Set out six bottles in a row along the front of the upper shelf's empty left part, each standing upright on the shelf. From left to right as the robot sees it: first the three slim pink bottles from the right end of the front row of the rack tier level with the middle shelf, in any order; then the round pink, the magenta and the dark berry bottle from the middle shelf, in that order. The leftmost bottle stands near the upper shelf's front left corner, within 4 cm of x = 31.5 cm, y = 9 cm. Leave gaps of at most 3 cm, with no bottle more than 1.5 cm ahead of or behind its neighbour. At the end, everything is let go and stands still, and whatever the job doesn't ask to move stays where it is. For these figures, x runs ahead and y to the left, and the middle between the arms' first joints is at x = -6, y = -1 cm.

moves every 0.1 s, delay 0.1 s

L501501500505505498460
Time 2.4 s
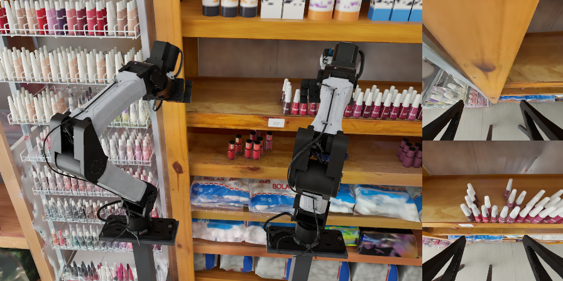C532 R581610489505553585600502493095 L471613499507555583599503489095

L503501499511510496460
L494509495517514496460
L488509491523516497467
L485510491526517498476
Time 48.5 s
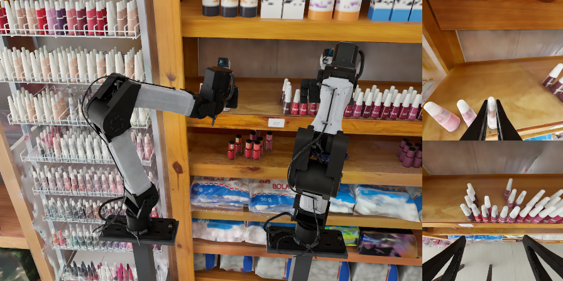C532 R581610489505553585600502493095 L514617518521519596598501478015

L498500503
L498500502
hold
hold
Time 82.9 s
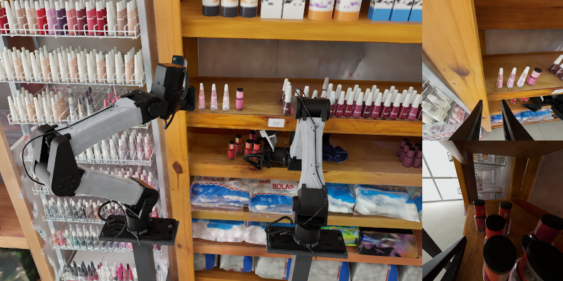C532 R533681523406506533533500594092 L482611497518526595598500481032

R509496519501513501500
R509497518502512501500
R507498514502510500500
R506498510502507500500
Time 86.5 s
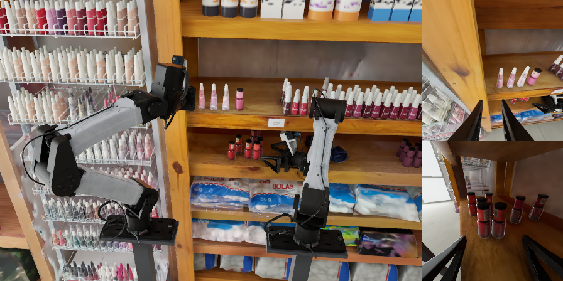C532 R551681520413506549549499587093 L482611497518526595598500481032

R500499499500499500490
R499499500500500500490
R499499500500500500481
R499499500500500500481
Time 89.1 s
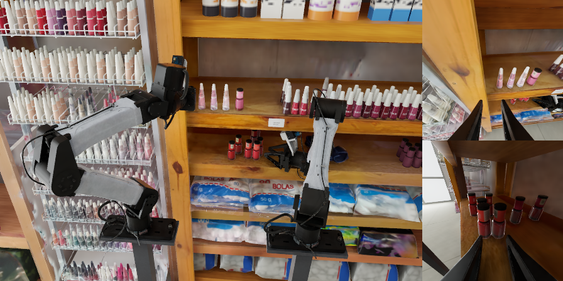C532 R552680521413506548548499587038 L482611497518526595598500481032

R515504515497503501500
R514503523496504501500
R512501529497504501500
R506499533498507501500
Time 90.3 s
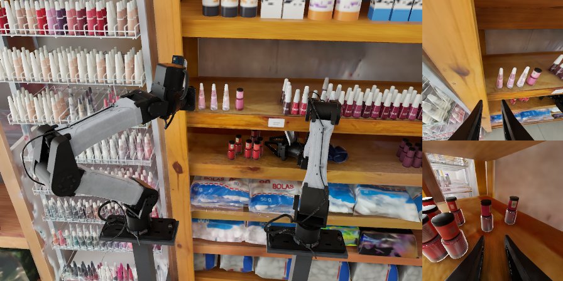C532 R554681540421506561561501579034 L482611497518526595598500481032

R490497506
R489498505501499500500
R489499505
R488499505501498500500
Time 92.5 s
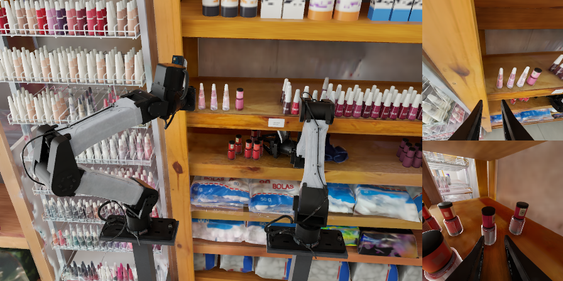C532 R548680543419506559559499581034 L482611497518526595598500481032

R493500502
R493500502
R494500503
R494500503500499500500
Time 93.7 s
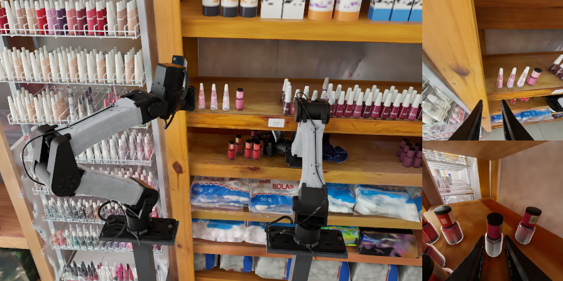C532 R543680544419505558558499582034 L482611497518526595598500481032

hold
R500501499499499500490
R500501499499499500490
R500501500499499500481
R500501500499500500481
R500501500499500500482
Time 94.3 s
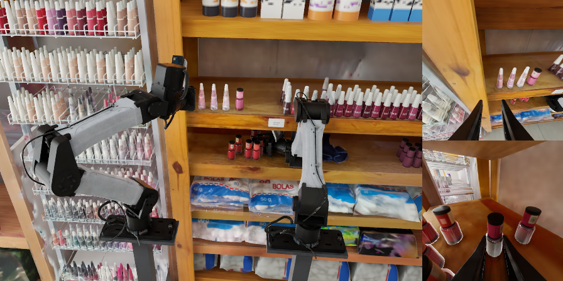C532 R543680545419506558558499581027 L482611497518526595598500481032

R500501499500500500490
R500501499500500500490
R500501499500500500490
hold
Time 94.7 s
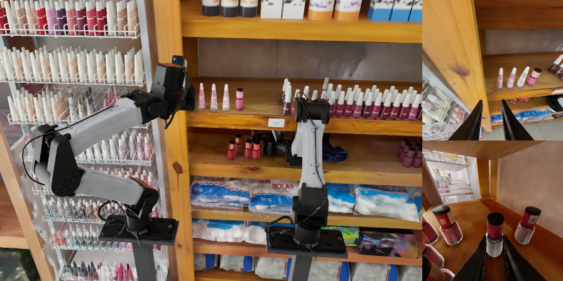C532 R543680545419506558558499581027 L482611497518526595598500481032

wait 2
R510499497
R519498494501501500490
R528498489501503500490
R533497485502504500490
R532497481502505499490
R528496478501506499490
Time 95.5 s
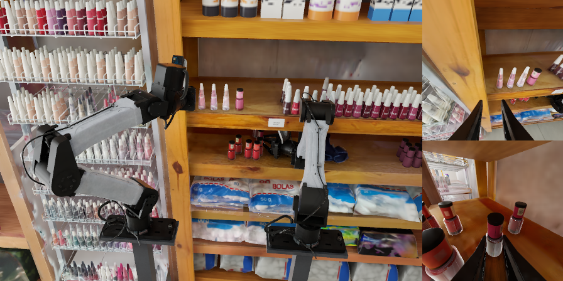C532 R551680541421504561561498579027 L482611497518526595598500481032

R521495472501506499490
R516495469501506499490
R512495466501503499490
R511496466
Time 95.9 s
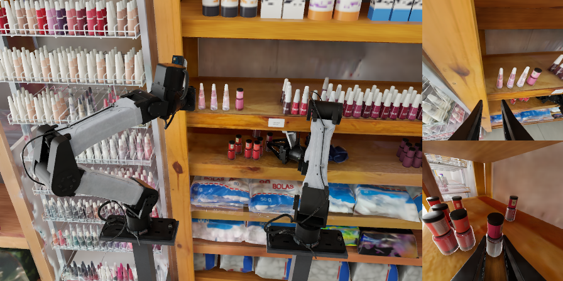C532 R557680533425505566566499575027 L482611497518526595598500481032

R512496466501499499490
R512497465501497499490
R511496465501496499490
R509497465501496499490
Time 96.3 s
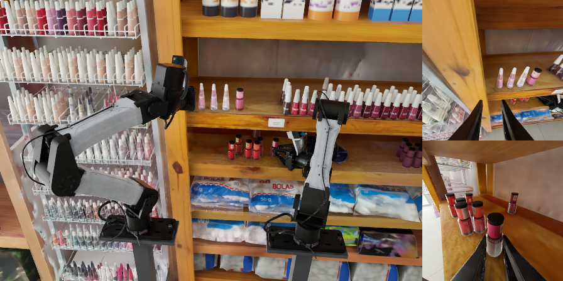C532 R561680522426505567567499574027 L482611497518526595598500481032

R506496464501497499490
R504496463501497499490
R502495463
R501493464500498500490
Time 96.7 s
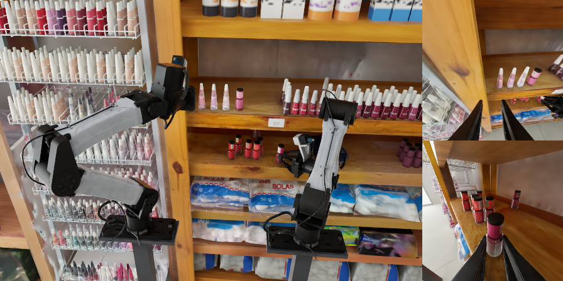C532 R564680513425506566566499575027 L482611497518526595598500481032

R501490466500501500490
R502486468500503499490
R502477472499509499490
R502468476498513499490
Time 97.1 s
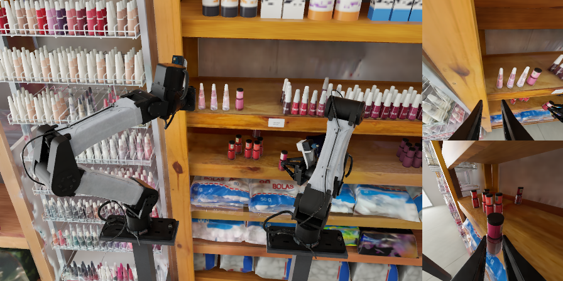C532 R564678501428508569570505571027 L482611497518526595598500481032

R495456483497518500490
R490450490496521502490
R484442497498524502490
R483438501500526501490
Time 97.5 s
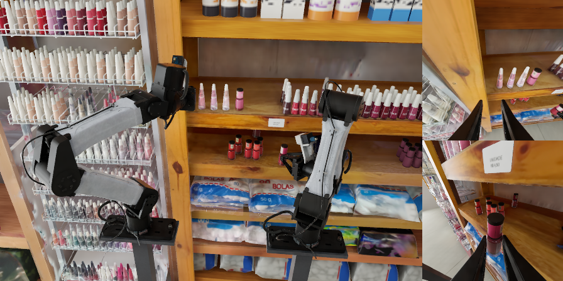C532 R559663495440510580580505560027 L482611497518526595598500481032

R485438504499529500490
R488447504495531502490
R490461506488534504490
R495467511485537503490
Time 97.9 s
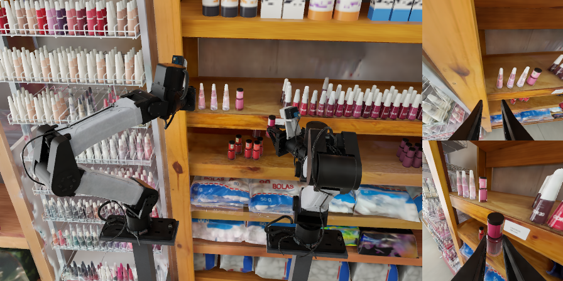C532 R547637493452498588587494548027 L482611497518526595598500481032

R503478513485536502490
R513479511490534500490
R518476509496531500490
R513466507501527501490
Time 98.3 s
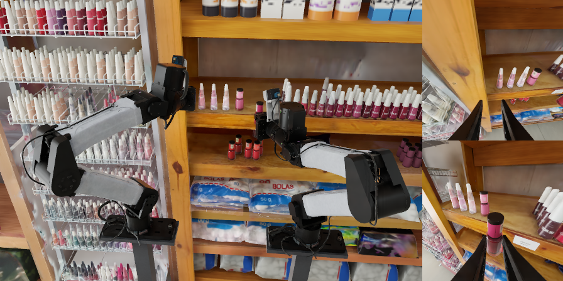C532 R539629495472510595596499529027 L482611497518526595598500481032

R503452509506523503490
R499443513510521505490
R500448523511519506490
R502456530511516507490
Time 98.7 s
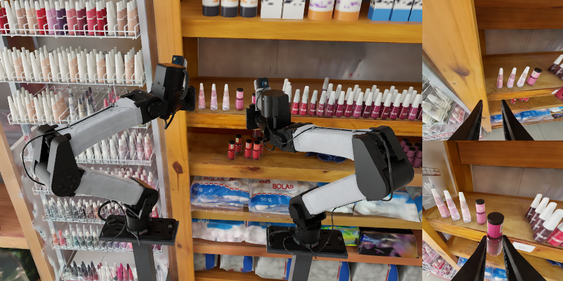C532 R535622500488513598599496512027 L482611497518526595598500481032

R506469537510513508490
R507474538511510508490
R508473528512507508490
R507477518512505508490
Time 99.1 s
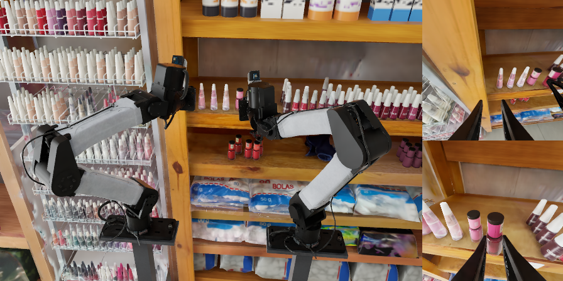C532 R535624511500514599600494501027 L482611497518526595598500481032

R505479510513504508490
R504484509512503508490
R505487506510503507490
R506491502508502506490
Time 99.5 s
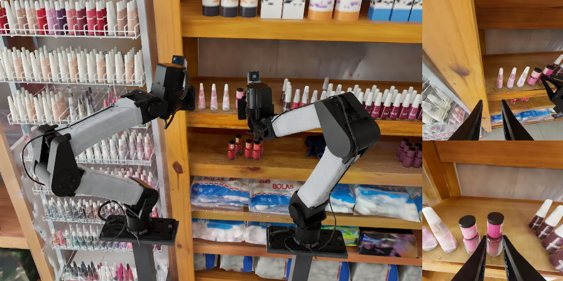C532 R534625515502511599600496499027 L482611497518526595598500481032

R506490500508502505490
R506491499507502505490
R505493500506502504490
R505495499505502504490
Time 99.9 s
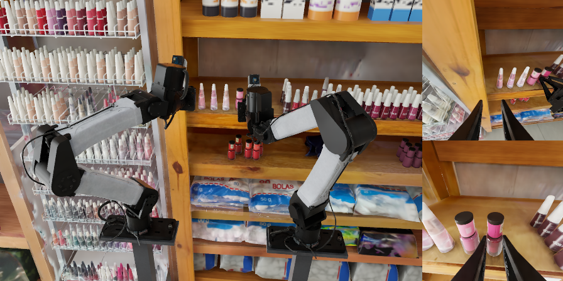C532 R535627516502509600600497498027 L482611497518526595598500481032

R505498499505502503490
R505501499504502503490
R506501499503502502490
R506501499
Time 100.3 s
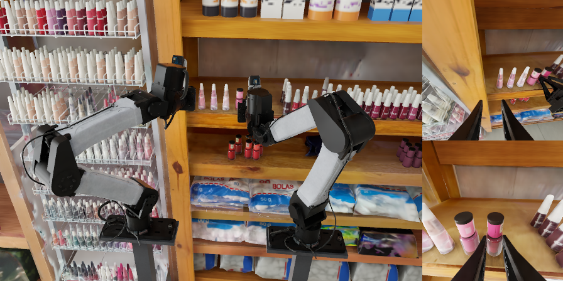C532 R535627516502507600600498498027 L482611497518526595598500481032

R505501499
R505501499
R505501499
R505501498
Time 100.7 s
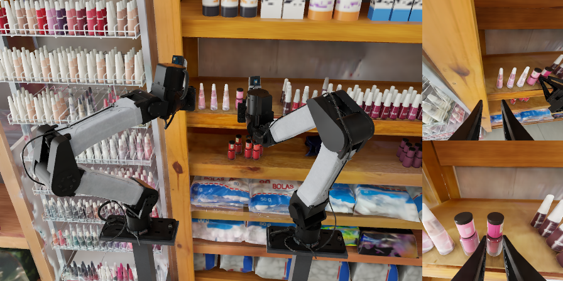C532 R535627516502506600600499498027 L482611497518526595598500481032

R505501498
R504501499
R504501499
R503501499
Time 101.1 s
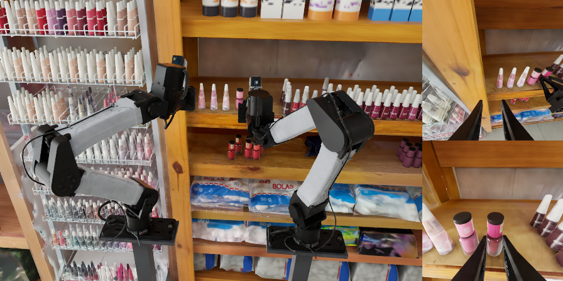C532 R535627516503505600600500497027 L482611497518526595598500481032

R502501499
R502501499
hold
hold
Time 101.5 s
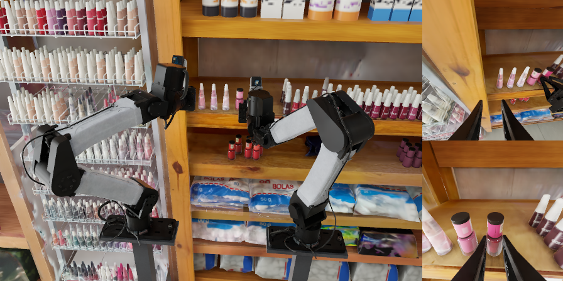C532 R536627516504505600600500496027 L482611497518526595598500481032

hold
hold
hold
R499501500499500500514
R499501500499500500513
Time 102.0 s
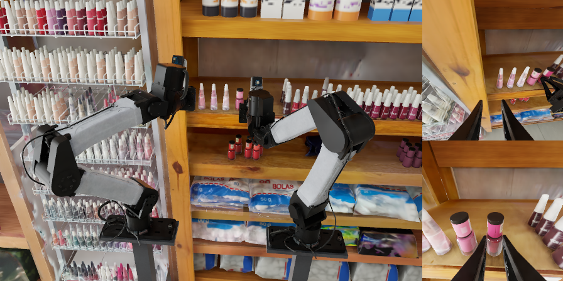C532 R536627516504505600600500496028 L482611497518526595598500481032

R499500500500500500510
R498493501
R498490501504499502500
R498490501504499502500
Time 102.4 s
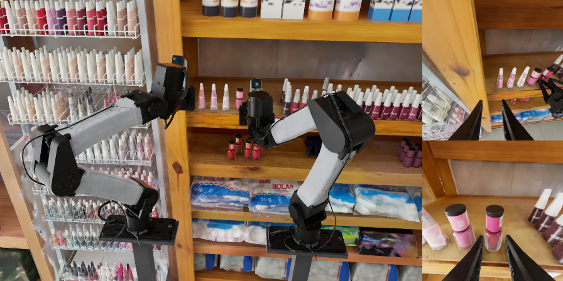C532 R537630515505509599600497496039 L482611497518526595598500481032

R498491501504499502500
R498491501503499502500
R498494501
R499496501
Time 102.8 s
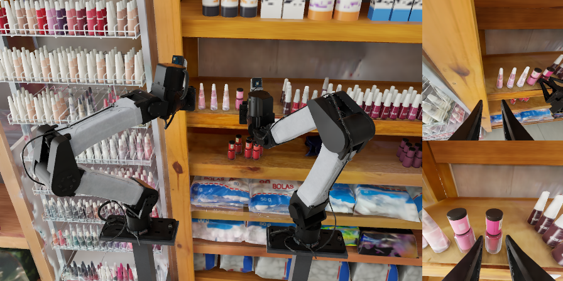C532 R537628515505507600600499496039 L482611497518526595598500481032

R499497501
R499498501
R499498501
R499498501
R499498501
R499498501
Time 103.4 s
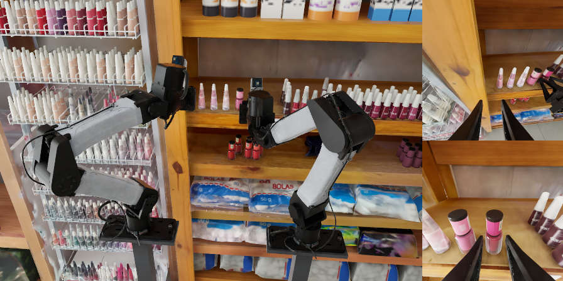C532 R536628515504506600600499496039 L482611497518526595598500481032

R499498500
R500498500
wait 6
R501503489499501499500
R501505479498502499500
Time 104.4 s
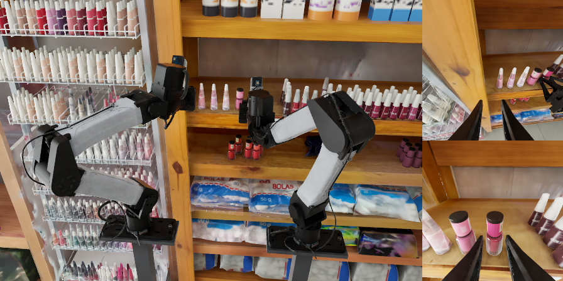C532 R536627516504506600600499496039 L482611497518526595598500481032

R500506465498500499500
R499512456496497498500
R507521461496493497513
R514527470496491496513
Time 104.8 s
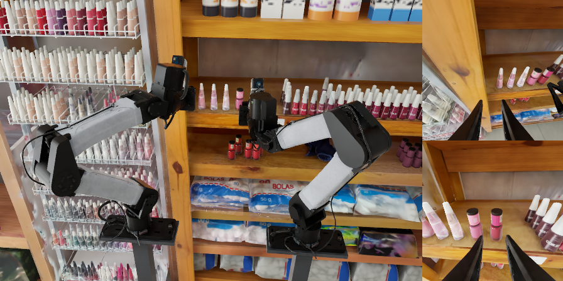C532 R535624506500503600600502500041 L482611497518526595598500481032

R524535480496489495508
R528538486497487495500
R524534489498486495500
R519532489499483495500
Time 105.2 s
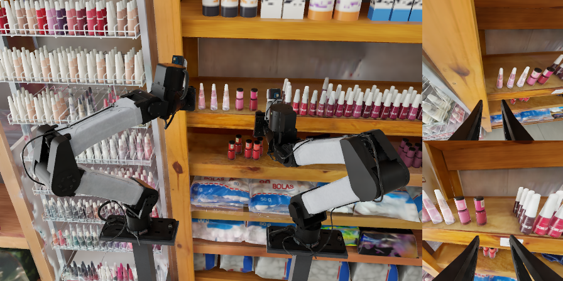C532 R547630499496503600600502504051 L482611497518526595598500481032

R516529489500480494500
R516528489501479494500
R514527488502478494500
R510525487502476493500
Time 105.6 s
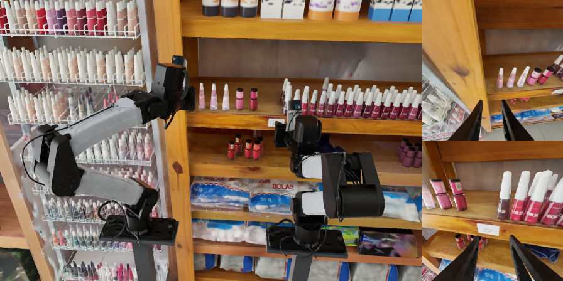C532 R561637497489504599599500511051 L482611497518526595598500481032

R509526486502476493500
R498517487503479494500
R497515486504478494500
R501514485506479492500
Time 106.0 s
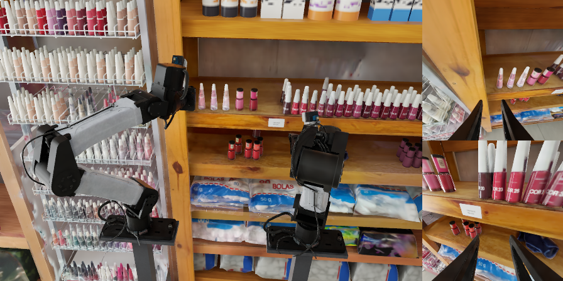C532 R570646495477508597597499523051 L482611497518526595598500481032

R513520486504482492500
R510528487502480494500
R507522489504478494500
R503512492506481494500
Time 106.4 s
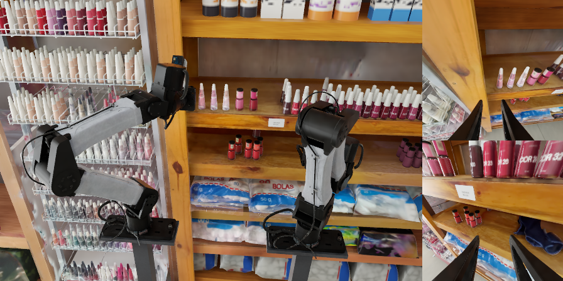C532 R578657492463510593593501537051 L482611497518526595598500481032

R501517495505482496500
R499525497504482498500
R497533505502481500500
R493533509503480499500
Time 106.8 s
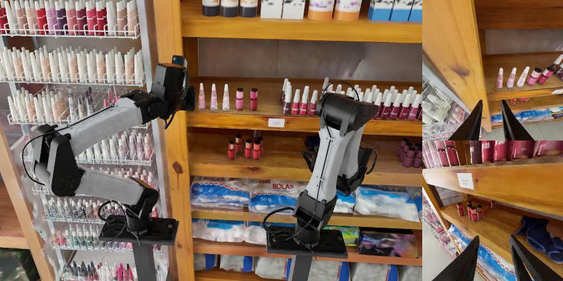C532 R582662493452508587588499548051 L482611497518526595598500481032

R485527511504482499500
R478525509502485501500
R477523506500488503500
R481516505500491502500
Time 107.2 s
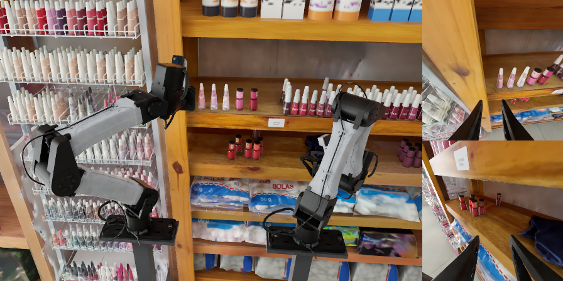C532 R581670498440507580580497560051 L482611497518526595598500481032

R488509503501494501500
R487508501500496502500
R486510499498496503500
R486512499497497504500
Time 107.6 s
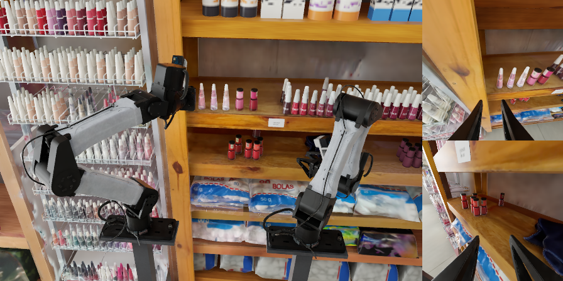C532 R578673501436506576576495565051 L482611497518526595598500481032

R487511500497497503500
R488512500497498503500
R488512501496499503500
R490511500496500503500
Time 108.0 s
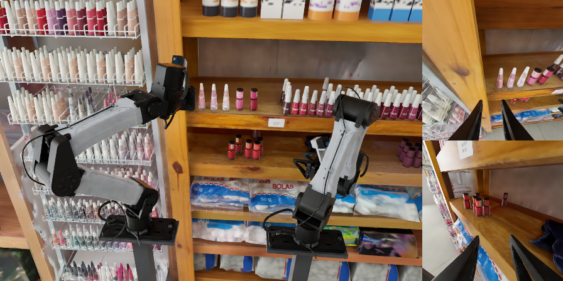C532 R576674502434505575575496567051 L482611497518526595598500481032

R493510499496500503500
R495509498497500502500
R495509497497500502500
R494509496496500502500
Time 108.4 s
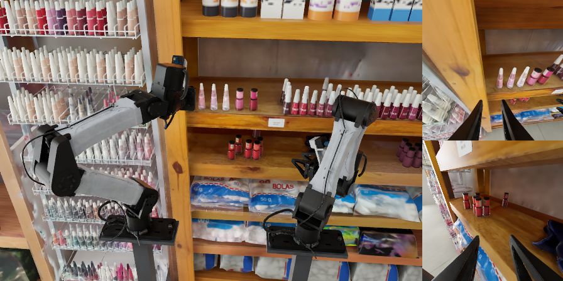C532 R575674503433505574574496567051 L482611497518526595598500481032

R494510496496500503500
R494509496496500503500
R495507496497500502500
R497502497
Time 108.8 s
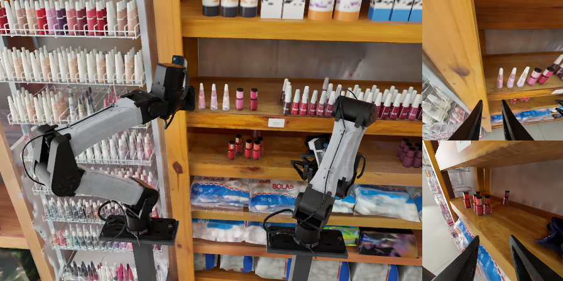C532 R574677502433505574574499567051 L482611497518526595598500481032

hold
hold
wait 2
R498502507500499500500
R495505515500498500500
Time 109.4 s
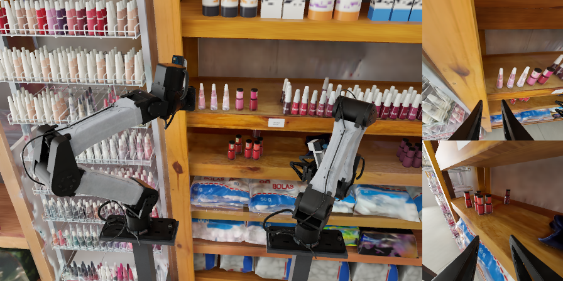C532 R573677502433506574574500567051 L482611497518526595598500481032

R493508522500496500500
R492511524499496501500
R493509523
R493508522499498501500
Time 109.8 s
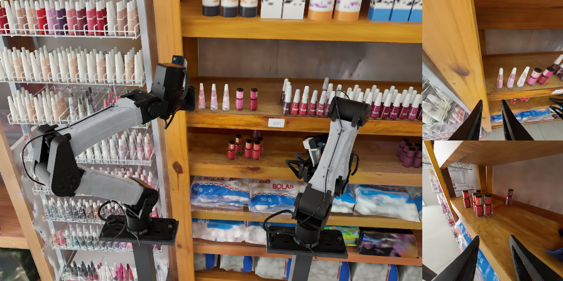C532 R570679508430506571571499571051 L482611497518526595598500481032

R494505521
R495503521
R495502520
R495502519
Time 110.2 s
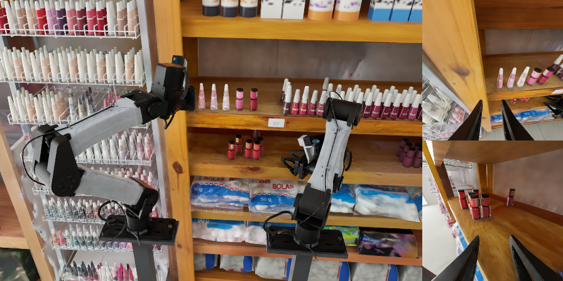C532 R567680514428506569569499572051 L482611497518526595598500481032

R496502520499503501500
R497502520499504501500
R497502520500505501500
R497502521500505501500
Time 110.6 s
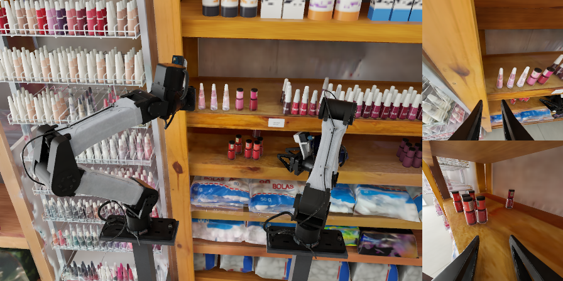C532 R565680519428506570570500572051 L482611497518526595598500481032

R498502522500506501500
R498501523500506501500
R499500525501509501500
R499502527500510501500
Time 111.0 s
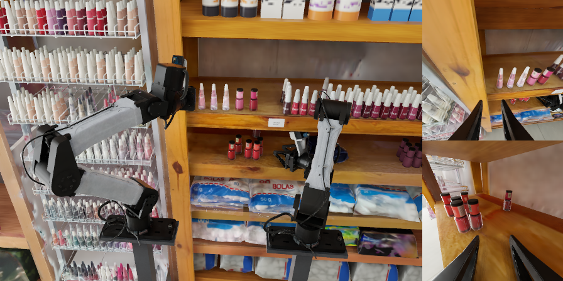C532 R563680526432507573573500568051 L482611497518526595598500481032

R499502530500513501500
R500502534500516501500
R501501537500517501500
R503501538499518501500
